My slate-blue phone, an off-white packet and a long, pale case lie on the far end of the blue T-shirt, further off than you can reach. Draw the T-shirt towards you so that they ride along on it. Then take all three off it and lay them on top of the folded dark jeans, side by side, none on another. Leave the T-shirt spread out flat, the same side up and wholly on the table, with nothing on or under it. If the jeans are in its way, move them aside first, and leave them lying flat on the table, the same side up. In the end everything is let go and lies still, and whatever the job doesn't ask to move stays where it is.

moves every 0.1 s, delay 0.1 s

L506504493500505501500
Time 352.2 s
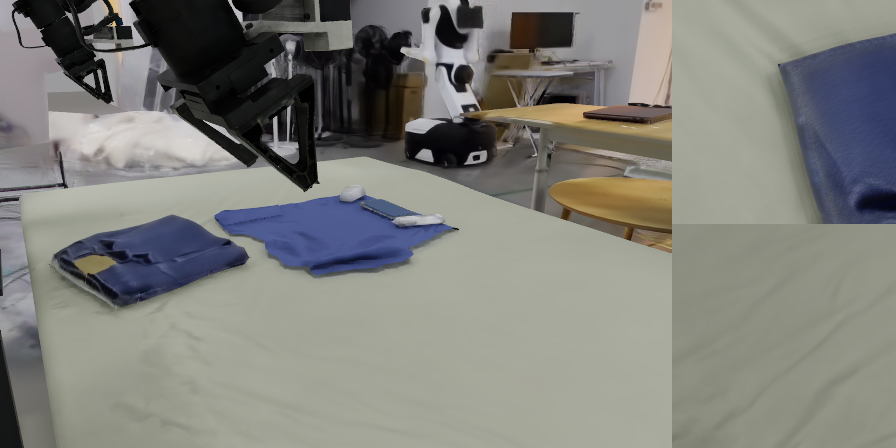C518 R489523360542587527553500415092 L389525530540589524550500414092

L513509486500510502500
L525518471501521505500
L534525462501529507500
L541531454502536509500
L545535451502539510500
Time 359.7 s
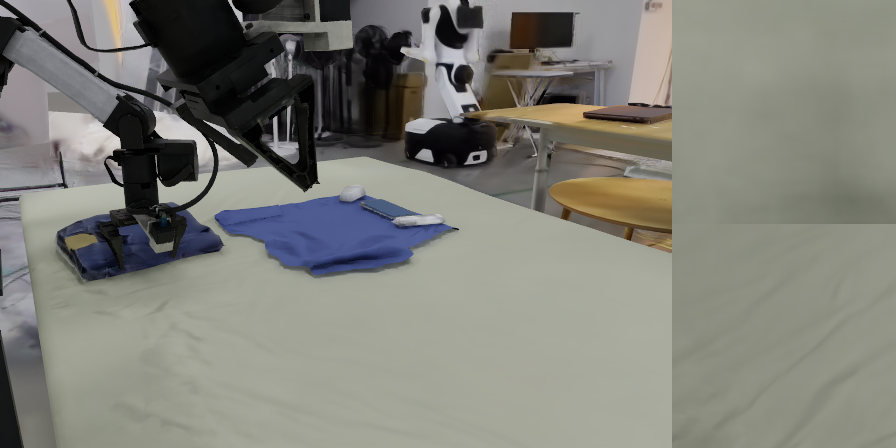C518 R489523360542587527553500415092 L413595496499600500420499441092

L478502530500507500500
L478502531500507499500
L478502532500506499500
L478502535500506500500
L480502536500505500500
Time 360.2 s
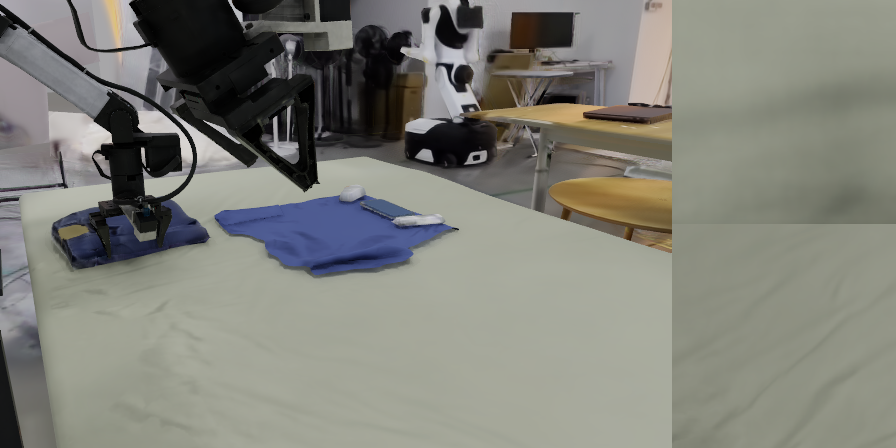C518 R489523360542587527553500415092 L403595510500600500418500443092

L480502538500505500500
L480502538500504499500
L480502538500504499500
L481502538500504499500
L483502538500504499500
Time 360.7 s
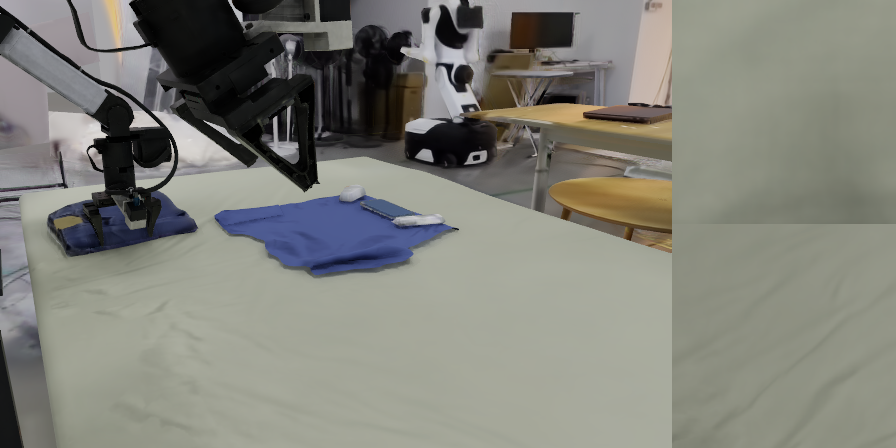C518 R489523360542587527553500415092 L393595527500600499418499442092

L484502539500504499500
L488502540500503499500
L492502541
L495502539500502500500
L497502538500501499500
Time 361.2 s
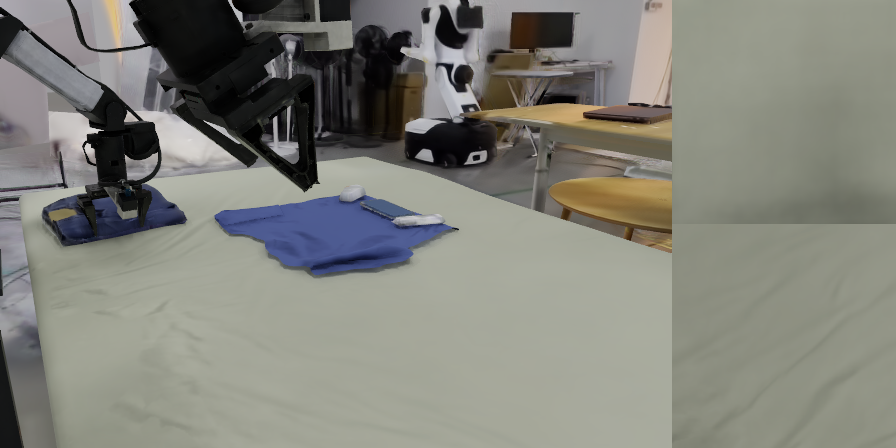C518 R489523360542587527553500415092 L384595542500600500419500441092

L498503538500500499500
L498503539500499499500
L499504536500499499500
L500504534500498499500
L508498517
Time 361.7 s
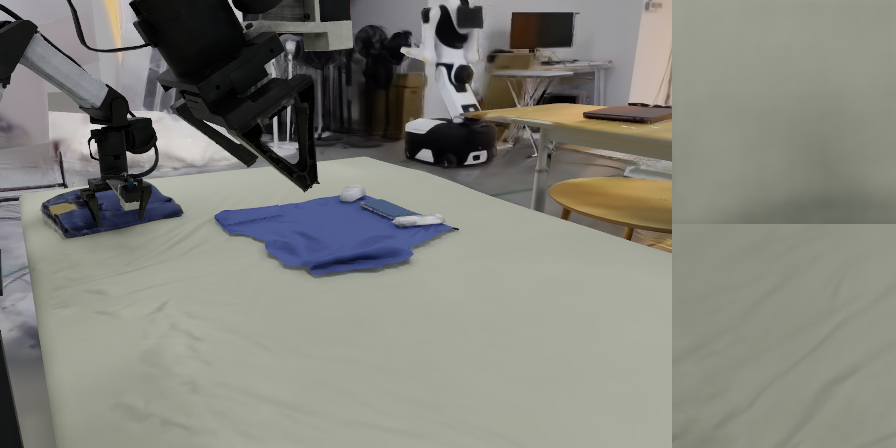C518 R489523360542587527553500415092 L380594555500600500421500438092

L515492502
L526478487502502496500
L535465478504502492500
L545448470508503485500
L548440464509503481500
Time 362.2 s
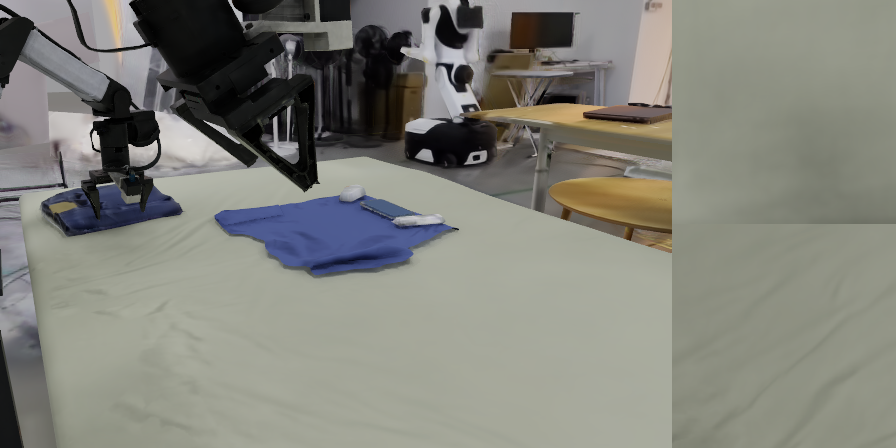C518 R489523360542587527553500415092 L382588554499600503420501440092

L549444454507503479500
L549452446505504479500
L550461440504504479490
L550465437504504479490
L551468436504503479489
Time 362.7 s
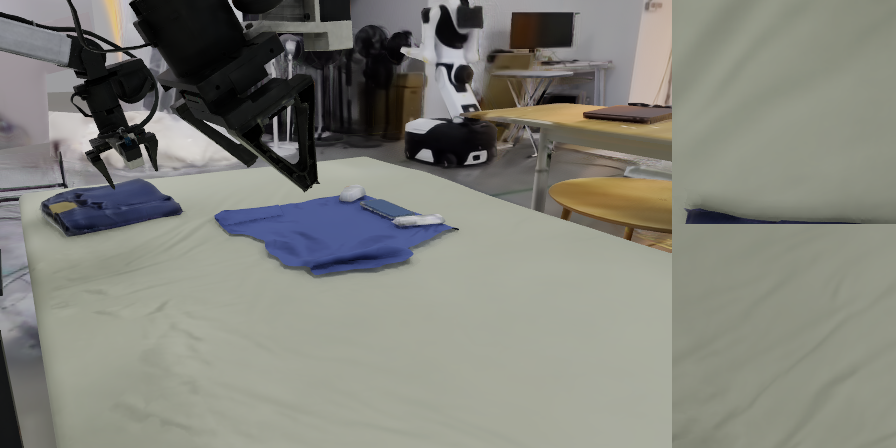C518 R489523360542587527553500415092 L399564536525595520419531451085

L549470437504502480493
L547471438504501480490
L545471440505500481492
L543470440505500481489
L543469442506500481493
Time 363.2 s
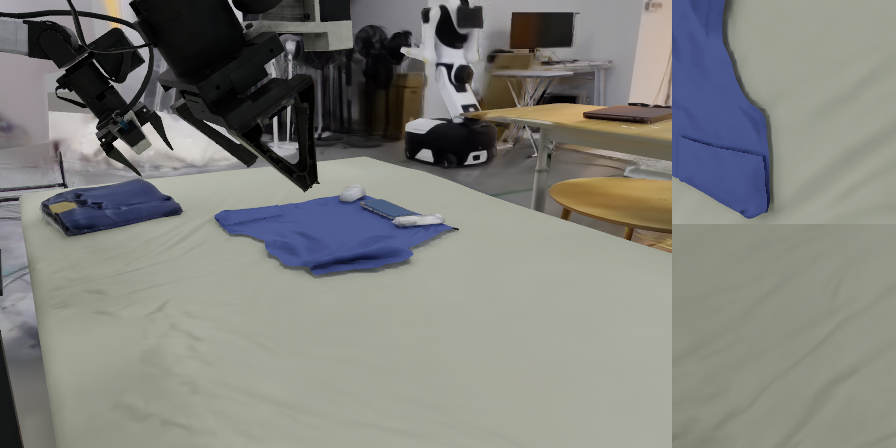C518 R489523360542587527553500415092 L420550508554580526427560467065

L541468446506499482491
L541466450506499482494
L536471462504499485495
L529479470503499488500
L519486481501499492500
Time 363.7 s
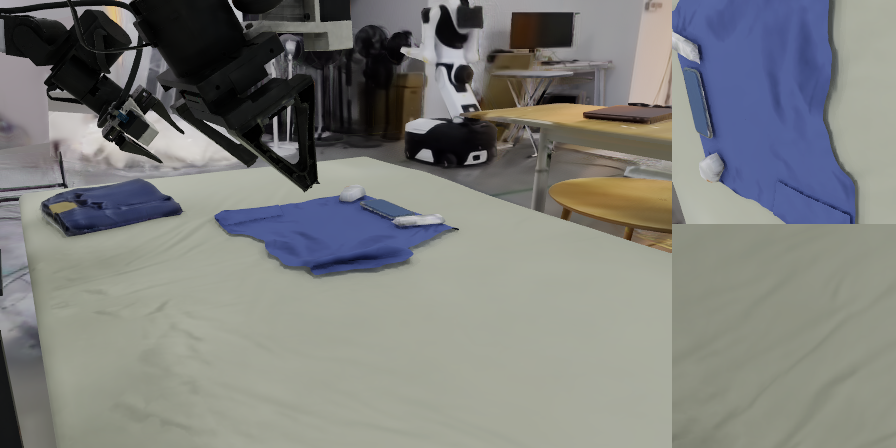C518 R489523360542587527553500415092 L431541491568566532438575476055

L514490485499499495500
L512492489497500496500
L512493487496501497500
L511495486496502497500
L511495486496502497500
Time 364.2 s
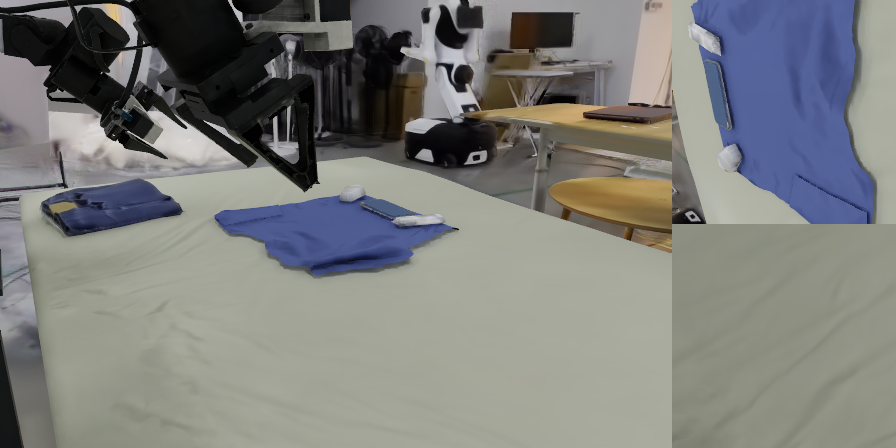C518 R489523360542587527553500415092 L433539490570562535442578477055

L508497489497502498500
L506498492497501498500
L504498494
L502500496
L501500497
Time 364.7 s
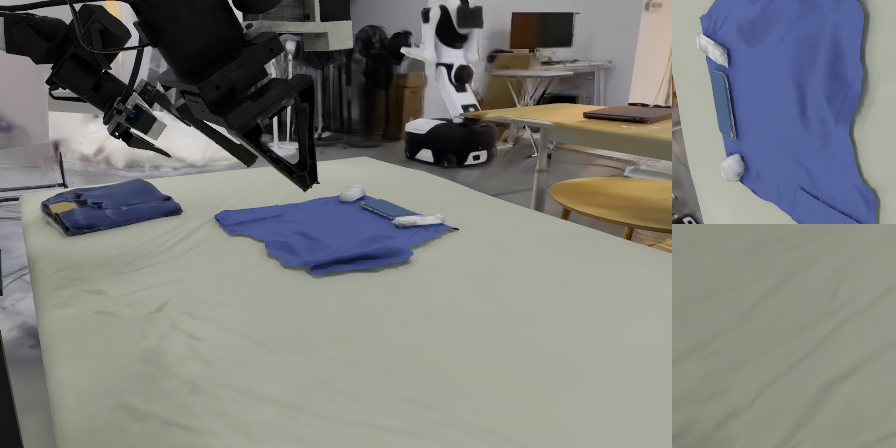C518 R489523360542587527553500415092 L435538487571562533443579475055

hold
hold
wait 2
L506509505499500503500
L512517510497499506500
L522534518494497512500
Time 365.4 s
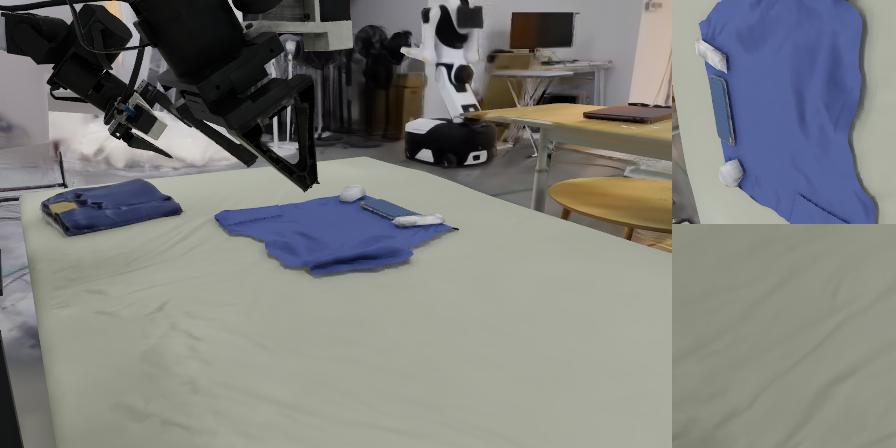C518 R489523360542587527553500415092 L437539487571563532442578475055

L529545527492495517500
L532552531490494519500
L533554530488495519500
L531550527487495518500
L530547526487495516500
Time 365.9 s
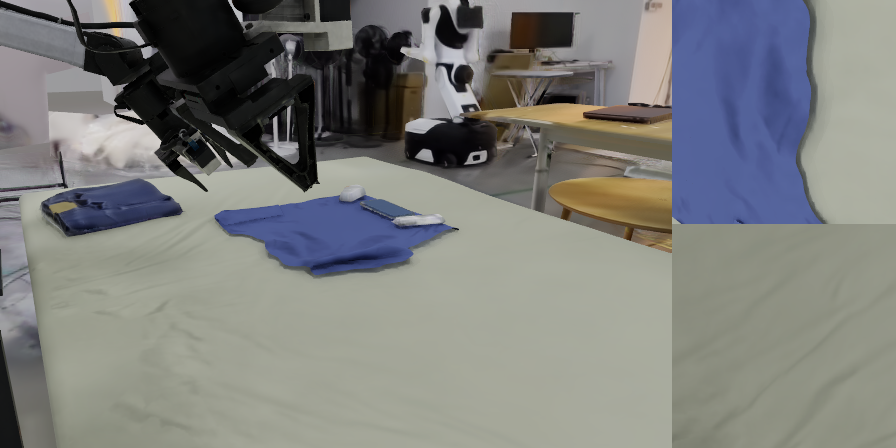C518 R489523360542587527553500415092 L450558497551581529428558463055

L528544524488496515500
L526542524489496514500
L524539522490496513500
L522538521491496512500
L518539519492496510500
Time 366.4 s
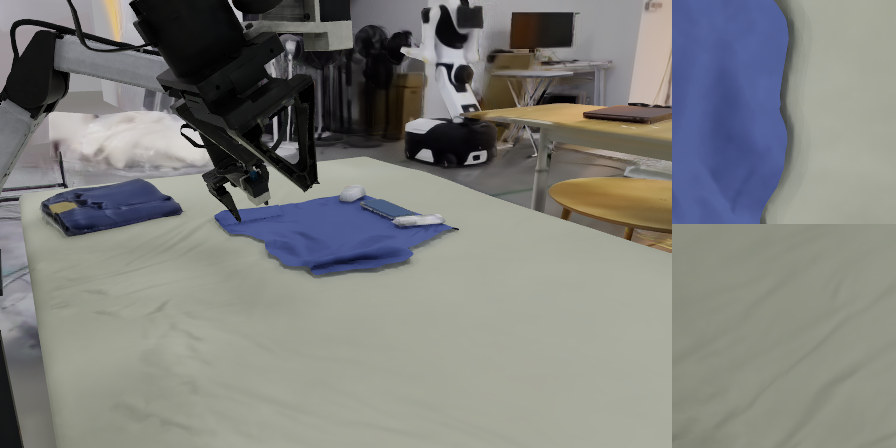C518 R489523360542587527553500415092 L463576506529593520420535452055

L515541518493497509500
L506542513495498507500
L501542509497498504500
L497535506498499502500
L490534505498499504500
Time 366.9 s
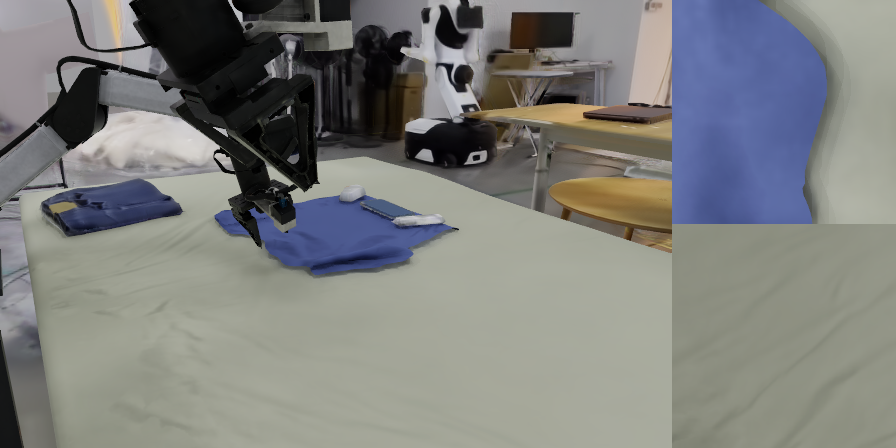C518 R489523360542587527553500415092 L470590510524596515419528448055

L487533505498499506500
L487531505498499506500
L488525506499499505500
L487523506499499506500
L487520506499499506481
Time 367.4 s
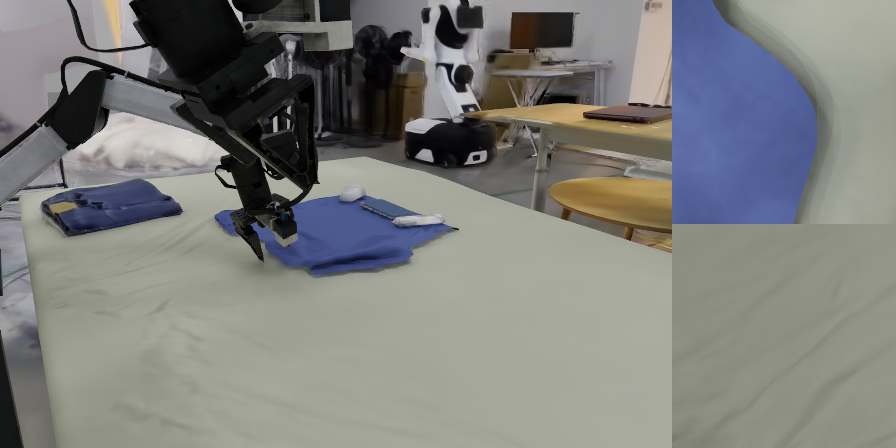C518 R489523360542587527553500415092 L471596509524596515419528448055

L488519506499499505481
L488519506499499505474
L487520506499499506482
L488519506499499505474
L488520506499499505481
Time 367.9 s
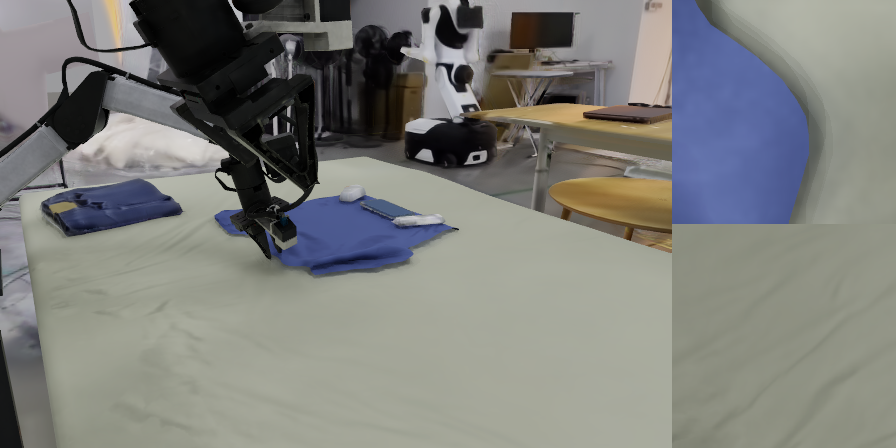C518 R489523360542587527553500415092 L471597509524596515419528448015

L488519506499499505491
L488518506499500506491
L488517506499500506491
L488517506499500505491
L490506507500500503491
L492495507500500501491
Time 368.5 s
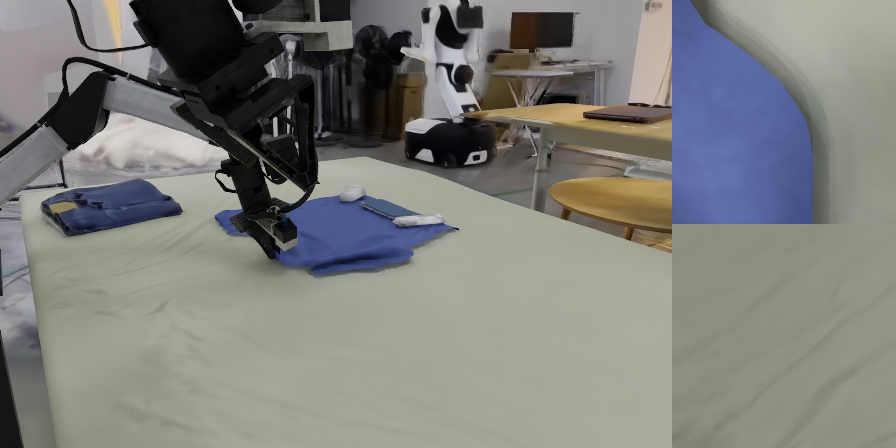C518 R489523360542587527553500415092 L471598509524596514420528447010

L495483507501500499491
L497473507501500496491
L497474507501500497491
L497475507501500497491
L499476506502500497491
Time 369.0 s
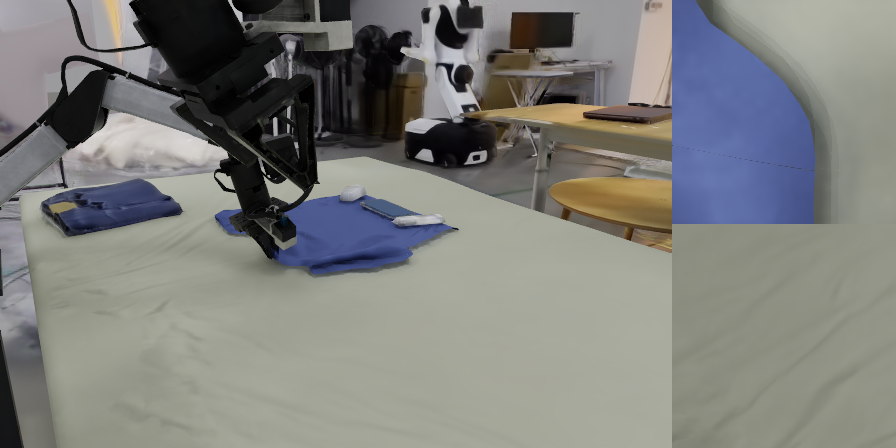C518 R489523360542587527553500415092 L470597510524596514420528446010

L499476506502501496491
L499476505502501496491
L499476505502501497491
L501479504501501497491
L502485504501500497491
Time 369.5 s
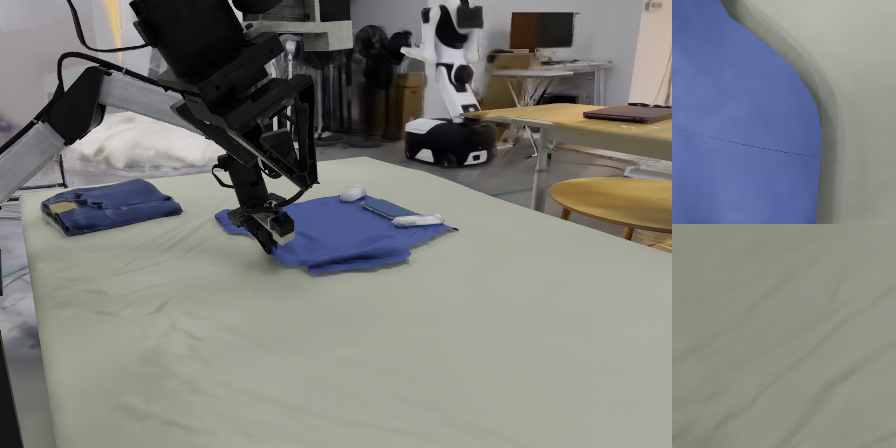C518 R489523360542587527553500415092 L469595510525596514421528446009

L502491503
L502495502
L502497502
hold
hold
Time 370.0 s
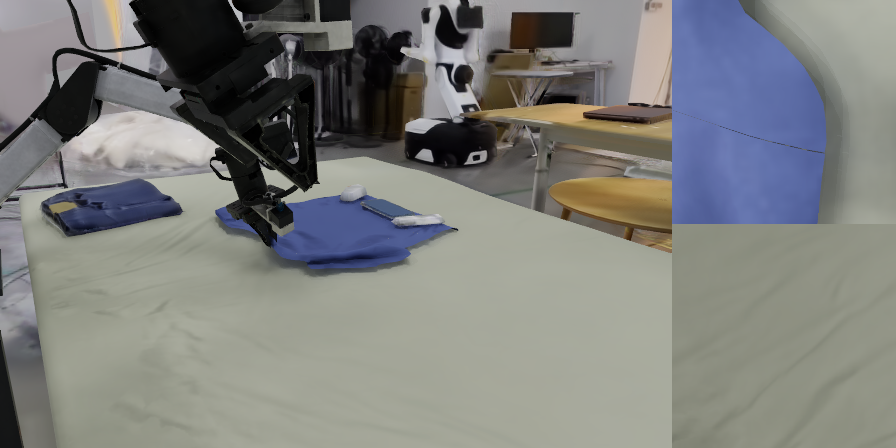C518 R489523360542587527553500415092 L469592511526595515421530446009

hold
hold
hold
hold
hold
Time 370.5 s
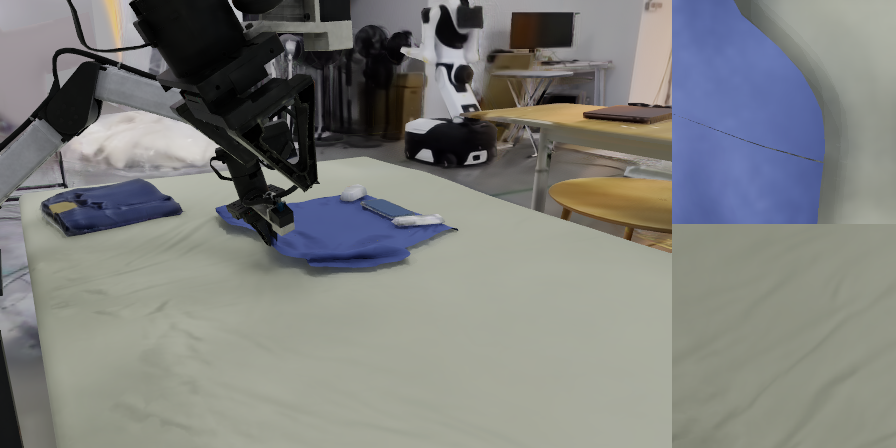C518 R489523360542587527553500415092 L469591511527595515421530446009

L496499489
L491498480
L482497464
L476495450500498501492
L473499437498494503492
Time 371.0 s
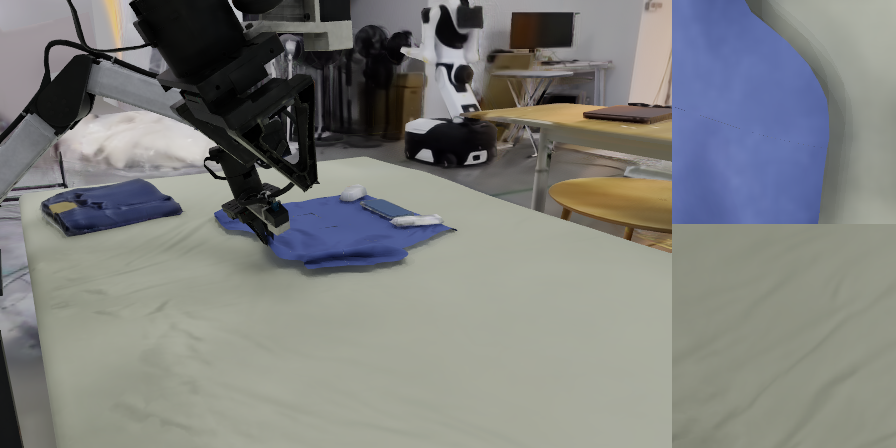C518 R489523360542587527553500415092 L466590508528594518422534447009

L474503431496489503492
L475508435495484504492
L473510441495481505492
L473510446496477504491
L473509449497475503492
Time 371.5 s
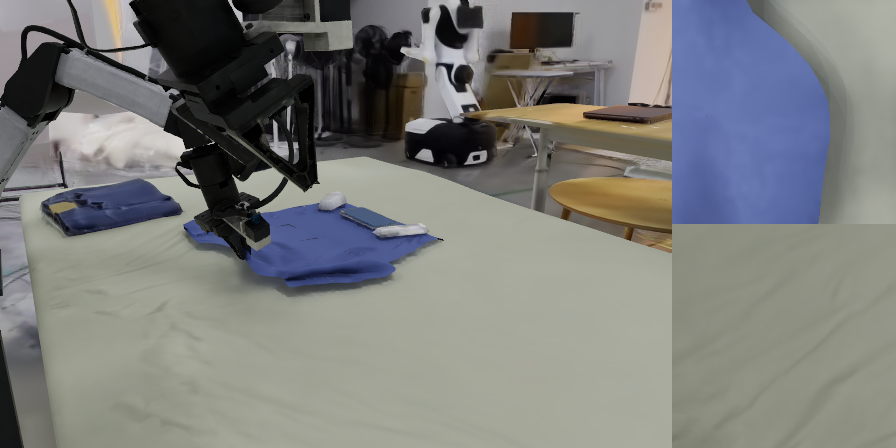C518 R489523360542587527553500415092 L459589486525595518426530440009

L472508450497473503492
L472509452497472504491
L474509453498471503491
L478509453498470502491
L480516456499473501491
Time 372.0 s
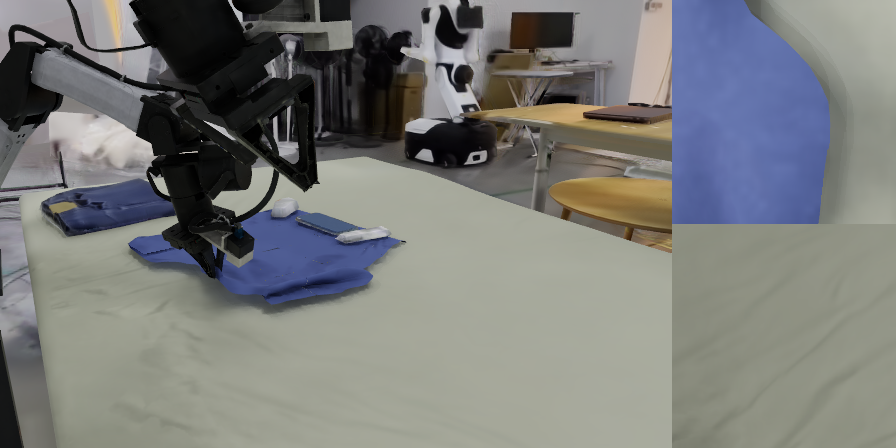C518 R489523360542587527553500415092 L450589465517597520438526426009

L479526457500476503491
L479531465501482504491
L481532470501485504491
L486526482501488504491
L488523491501490504491
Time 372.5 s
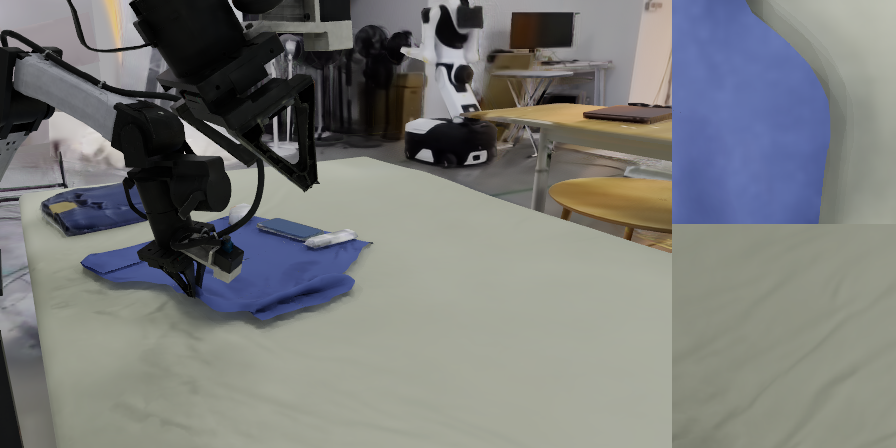C518 R489523360542587527553500415092 L446591451515597521450525417009

L490521495501491504523
L490520496501492504523
L490520496501493505516
L490520497502495505500
L491517497502497505500
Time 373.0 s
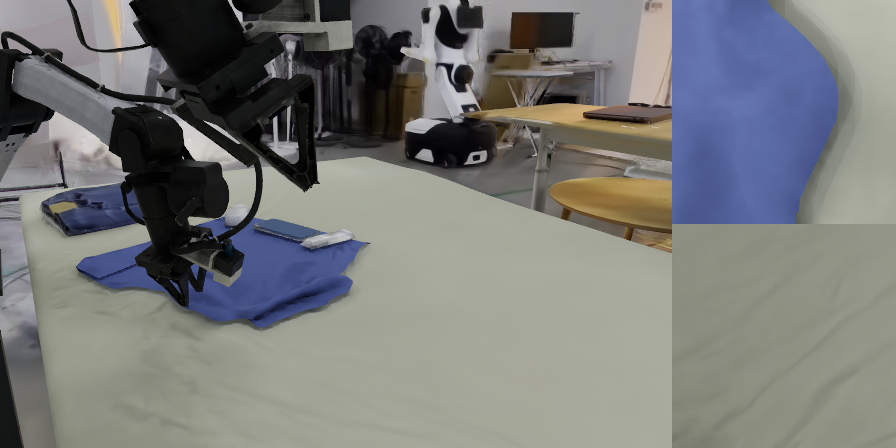C518 R489523360542587527553500415092 L444594450513597522456525414031

L494510497501499503500
L497493498
L498479500
L499456500
L502437499498501497500
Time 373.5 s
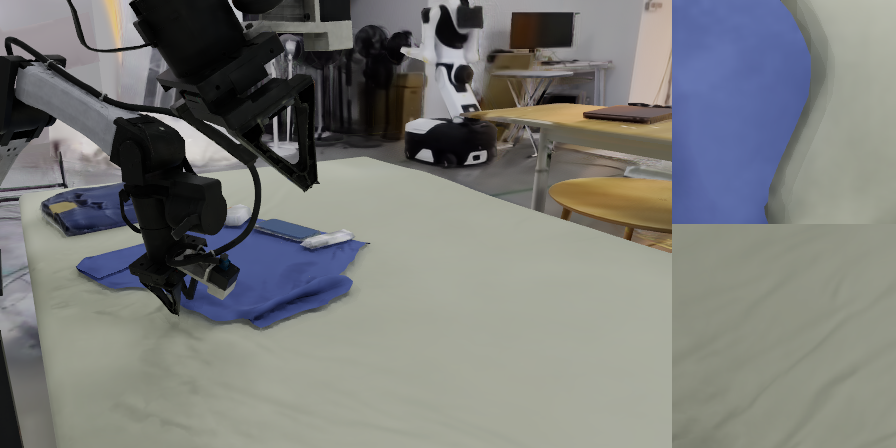C518 R489523360542587527553500415092 L441594450506597525456525414031

L509432516494501492520
L515435534491502487520
L516448559489503486533
L516462579488504487525
L512478585489507489525
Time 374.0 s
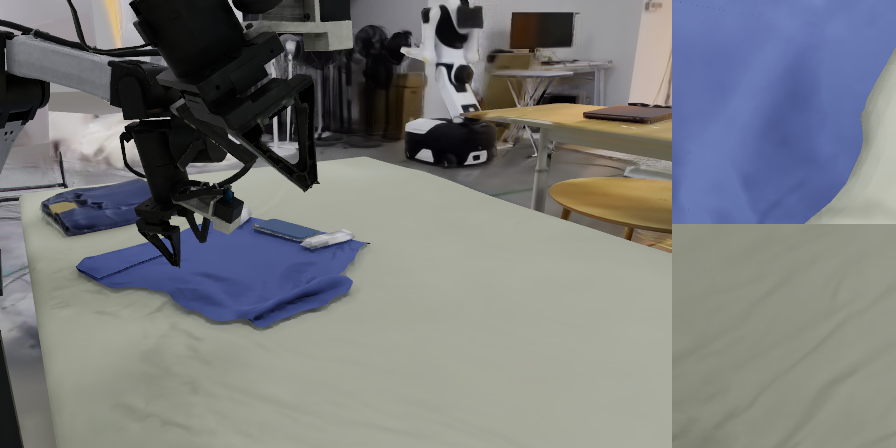C518 R489523360542587527553500415092 L446574465518597515462521410074

L509489581489510491515
L508495575489512490509
L509496572488513489500
L509497571488513488500
L511496569488513487500
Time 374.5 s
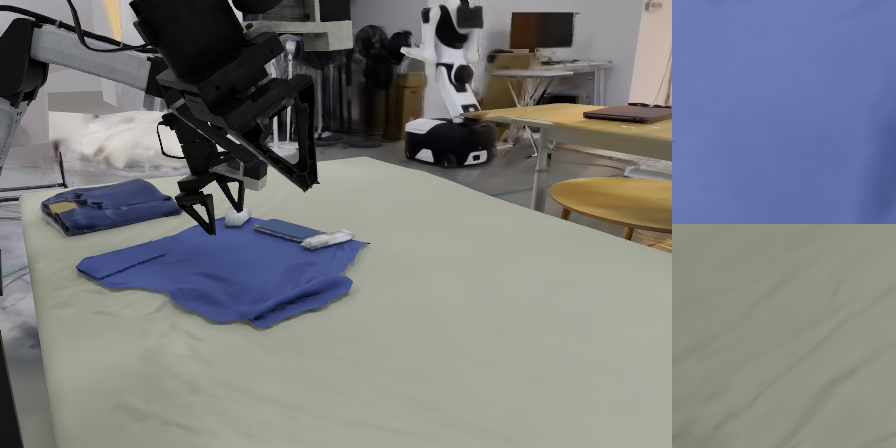C518 R489523360542587527553500415092 L452575497529596502463513408091

L512500568487513486500
L515506567487513487500
L519508569487513485500
L520505568488512484500
L517501559489511485500
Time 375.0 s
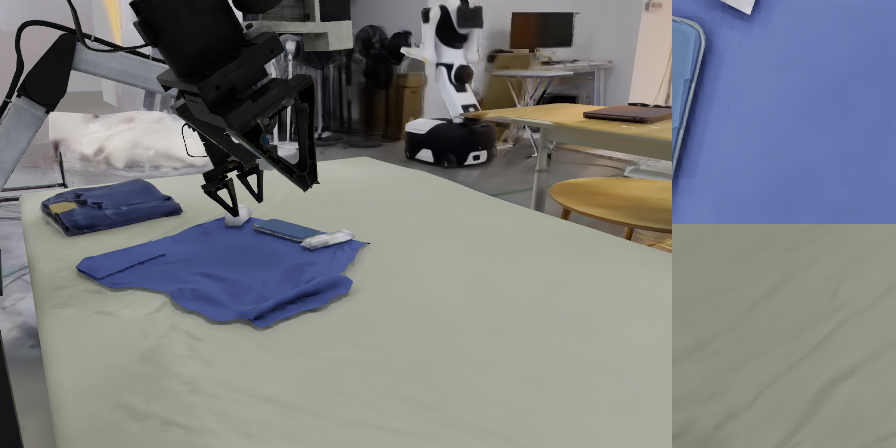C518 R489523360542587527553500415092 L457579530542589485461503408091

L516498551491511485500
L513495533494510487500
L510493522496509488500
L506491510498507491500
L505491505500506493500
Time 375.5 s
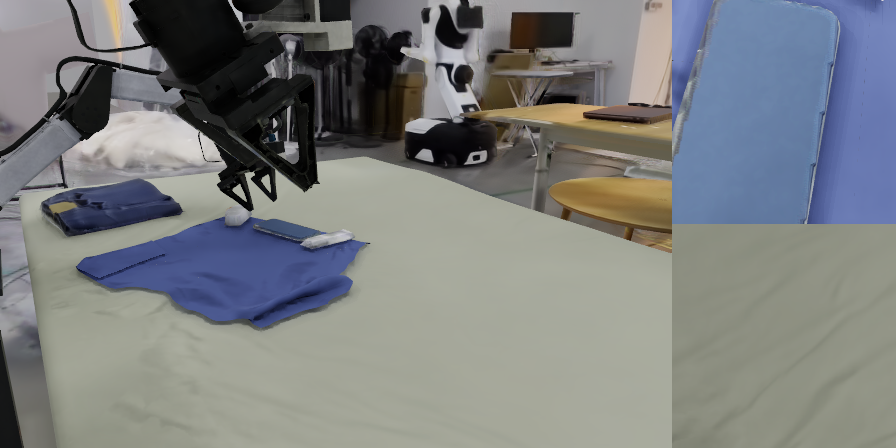C518 R489523360542587527553500415092 L462582547550582472455497411091

L502493504500504495500
L501495504500503496500
L500496504500503496500
L499497504500503496500
L499497505500502497500
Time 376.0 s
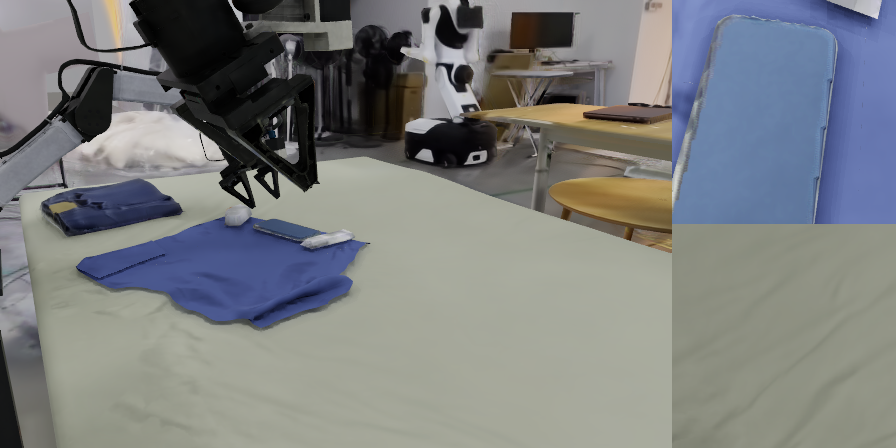C518 R489523360542587527553500415092 L462581547552580471453498412091

L499498504
L500499502
hold
hold
hold
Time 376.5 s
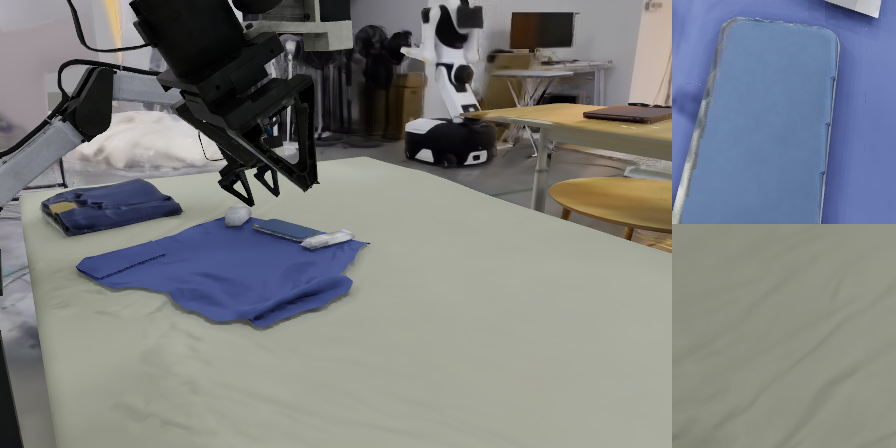C518 R489523360542587527553500415092 L462580548553579470452499412091

L507506500498502496500
L513512499496505492500
L519521498493508488500
L522526496491510486500
L520526495492508488500
L518523493494506491500
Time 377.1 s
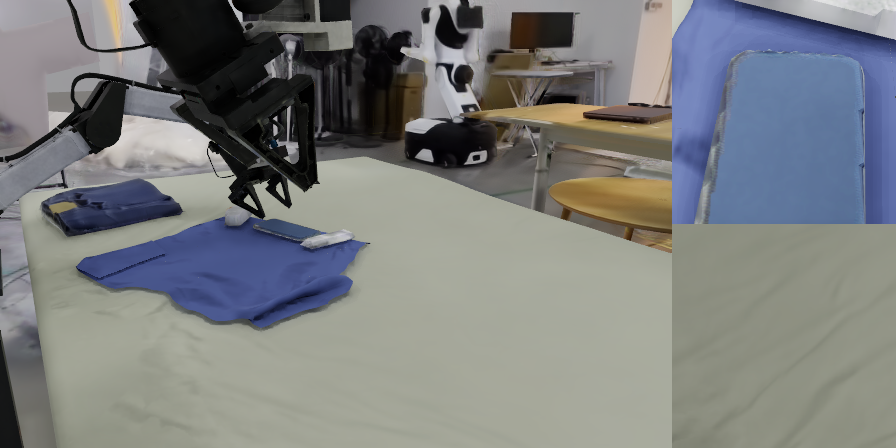C518 R489523360542587527553500415092 L469588548560570462445501416091

L513517493497504495500
L511514493499502497500
L509512494
L505513494
L502513494
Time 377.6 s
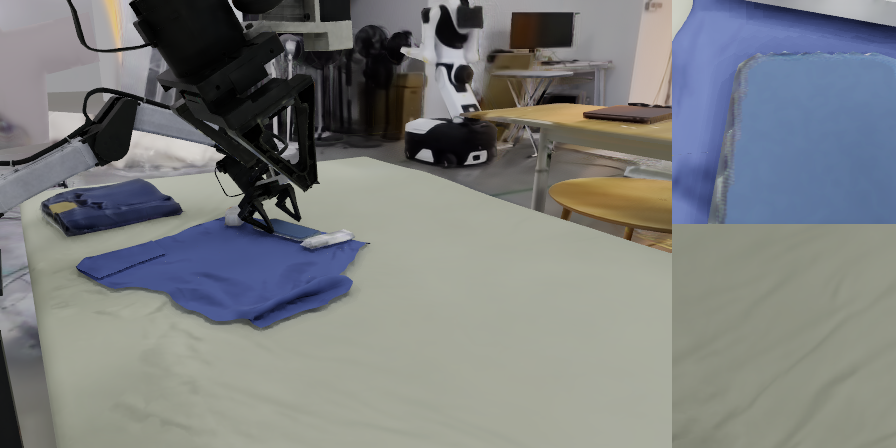C518 R489523360542587527553500415092 L473595549564565458443503418091

L500512494
L500510494
L500509494
L500509494
L500509494
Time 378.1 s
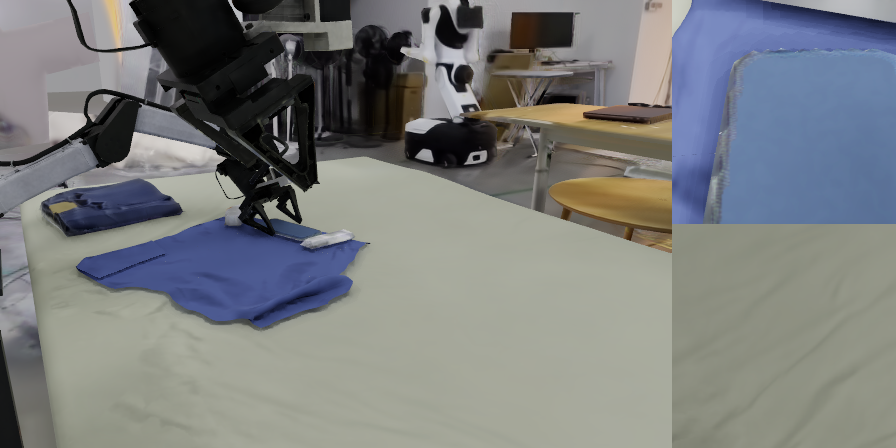C518 R489523360542587527553500415092 L474596549564564458443503418091

L500508494498500502495
L500508494498500502495
L500508495499500502490
L499508495499501502490
L498508494499501502490
L498508494499501503490
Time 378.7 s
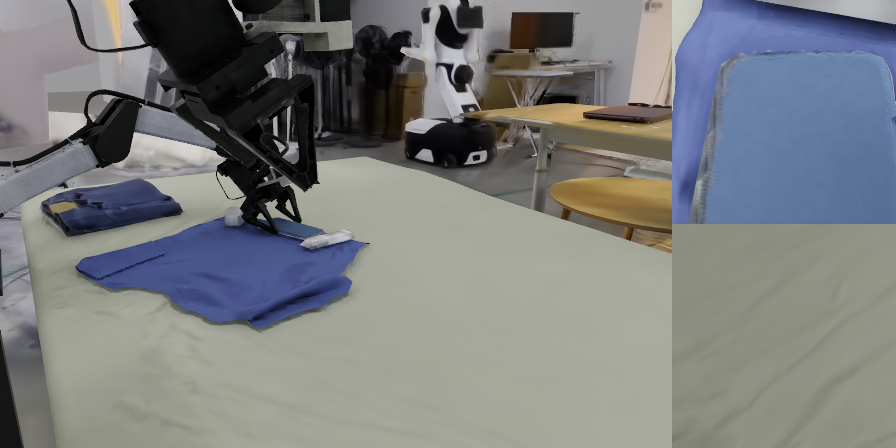C518 R489523360542587527553500415092 L474596549565564458443503418078

L497508494499501503490
L498507495499501502490
L498507495499501502495
L498506496500501502495
L500497497500501500495
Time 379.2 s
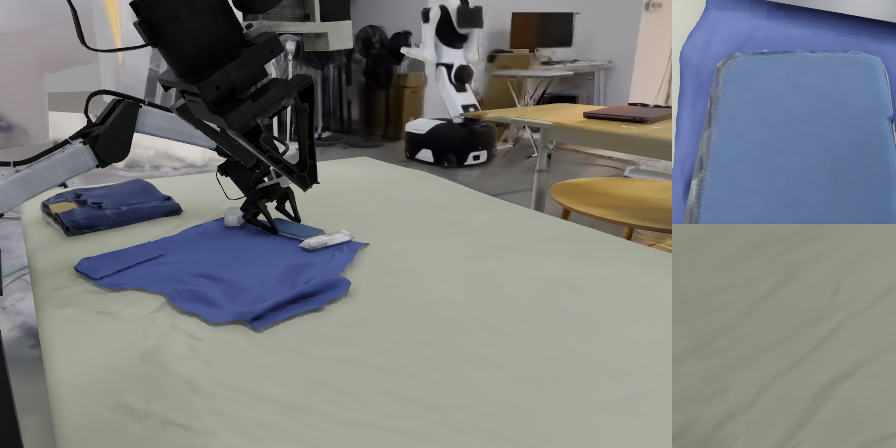C518 R489523360542587527553500415092 L474596548564564458443503418076

L501487498501500498505
L503472499502500495500
L504458500504500493500
L506438502505500490500
L508419505507500486500
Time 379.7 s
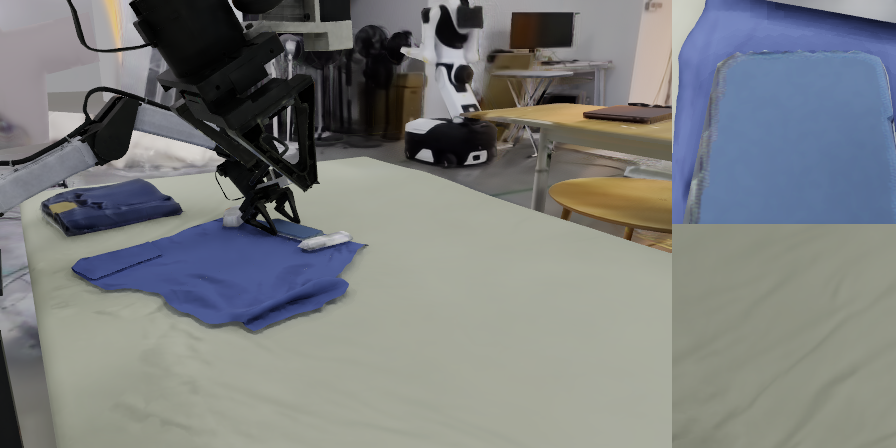C518 R489523360542587527553500415092 L474596547564564457443502418076

L509411507508499484500
L510405509508499482500
L510407512508499482500
L510413513507499482500
L508419515506499483500
